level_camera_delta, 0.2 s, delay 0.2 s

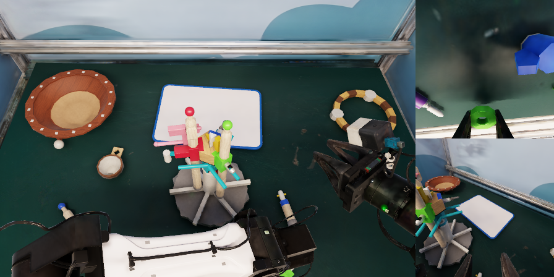R 211 451 265, -55 29 78, 80 -9 59, 30. L 59 670 94, -5 100 -3, 98 4 -19, 29. Camera 703, 1 84 54, 100 -1 0

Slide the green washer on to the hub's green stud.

R500500500500500500501 L519413481491503479471
